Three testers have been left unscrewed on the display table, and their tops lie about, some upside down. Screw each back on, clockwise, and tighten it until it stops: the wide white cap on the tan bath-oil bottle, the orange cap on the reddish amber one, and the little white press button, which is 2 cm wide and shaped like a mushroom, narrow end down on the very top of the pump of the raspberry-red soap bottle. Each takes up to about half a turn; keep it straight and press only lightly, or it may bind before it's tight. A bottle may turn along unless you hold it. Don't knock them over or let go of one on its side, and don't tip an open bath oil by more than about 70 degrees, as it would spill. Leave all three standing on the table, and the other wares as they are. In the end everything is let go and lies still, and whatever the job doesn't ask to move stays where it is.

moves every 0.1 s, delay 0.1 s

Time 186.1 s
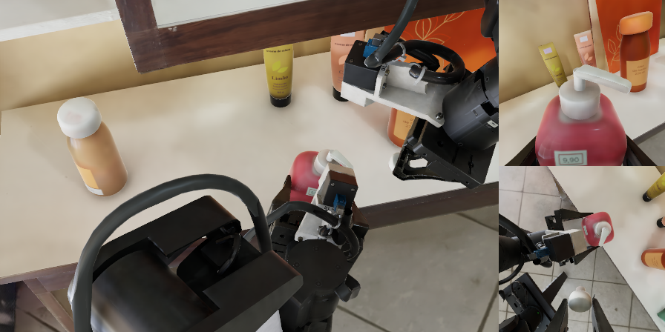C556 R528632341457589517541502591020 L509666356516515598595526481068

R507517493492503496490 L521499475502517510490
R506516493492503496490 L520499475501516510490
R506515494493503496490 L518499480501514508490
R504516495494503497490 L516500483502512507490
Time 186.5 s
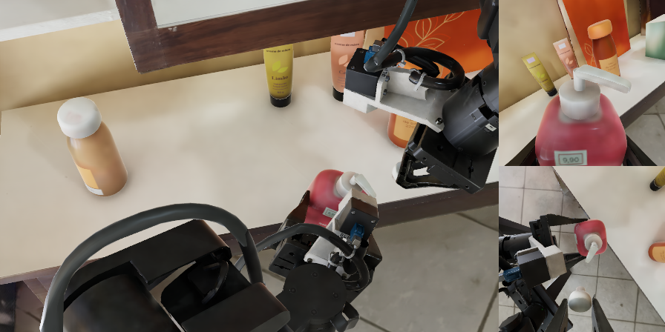C556 R529634340459590514543506590020 L514664348528516595589533468068

R502516496495502497490 L513504484501511507490
R501516496495501498490 L512505485501510506490
R500515497497501498490 L511502487501509505490
R500514499498501498490 L510501489501508504490
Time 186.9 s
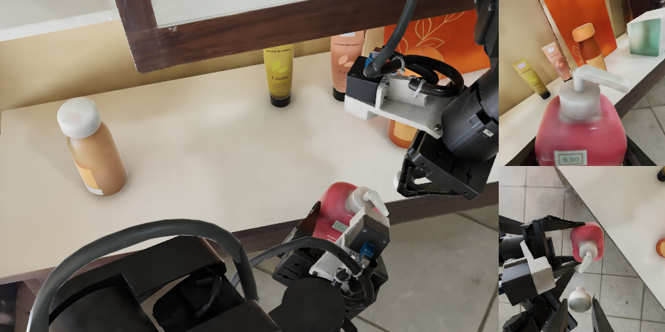C556 R529637339460591511545509589020 L516665344535517592584538462068

R499514498498501498490 L509500492501507503490
R498515498498500498490 L507503495501505503490
R497515497498499498490 L506503496501505503490
R498512497498499497490 L506504496500504503490
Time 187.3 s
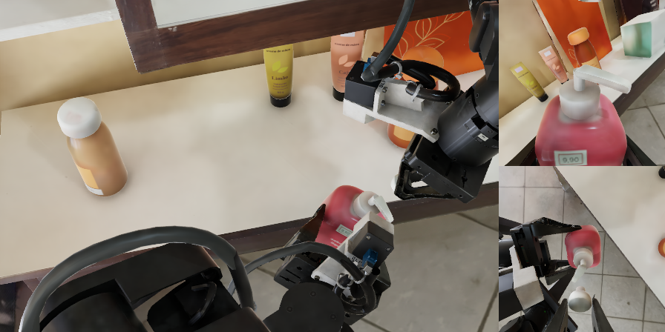C556 R529639339460591511546510588020 L517664343537516591583538460068

R499509497 L506505496500504503490
R500508497 L506504497500504503490
R501507497 L504504497500503502490
R500507498 L503504498
